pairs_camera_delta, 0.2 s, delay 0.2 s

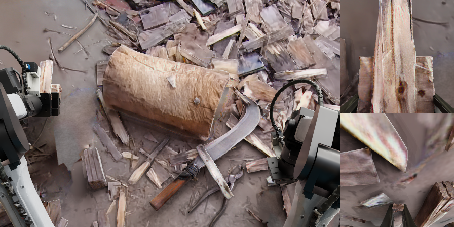R 309 188 978, 7 62 78, 99 -12 0, 14. L -373 -35 1047, 0 -14 99, 100 -1 0, 89. Camera 990, 0 -41 -91

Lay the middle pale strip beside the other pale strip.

R: position x=-1 y=+0 z=+0 rotation rx=+0.0 ry=-0.5 rz=+0.2 grip=+16 | L: position x=+0 y=+4 z=+8 rotation rx=+0.0 ry=+0.1 rz=+0.0 grip=-10
